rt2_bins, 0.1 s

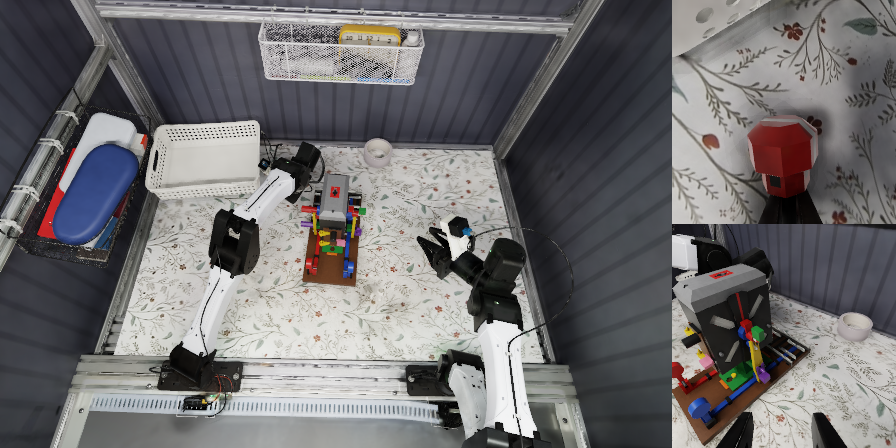R 283 -233 238, 75 61 -25, 63 -78 -2, 37. L 556 124 27, 46 23 -86, 80 -52 29, 11. Camera -100 -15 981, 48 -1 -88, 2 -100 2

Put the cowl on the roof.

0 130 135 134 129 132 139 105 122 128 130 131 127 120 245
